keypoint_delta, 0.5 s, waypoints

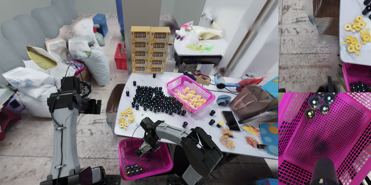R 56 825 278, -18 98 -11, -67 -4 75, 27. L -246 529 379, 1 87 50, 100 0 -3, 92. Camera 846, 0 74 68, 100 0 0

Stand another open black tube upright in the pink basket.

R464598473514499500518503473 L500500500500500500500500500
